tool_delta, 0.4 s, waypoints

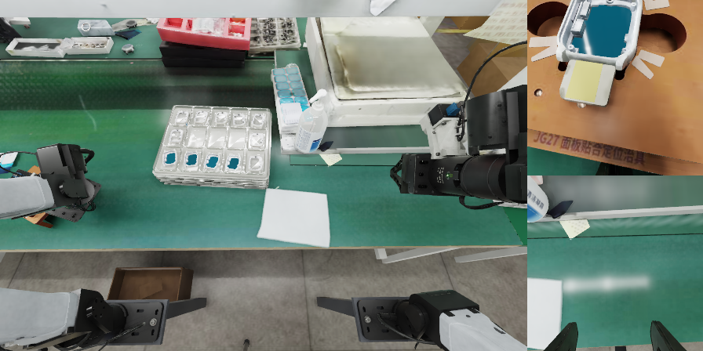R 292 377 204, 2 87 50, 100 -1 -3, 58. L -504 545 208, -66 73 17, 25 0 97, 8. Camera 565, 0 88 47, 100 0 0

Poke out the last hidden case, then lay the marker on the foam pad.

R499500504501498500501 L504499506499500504492
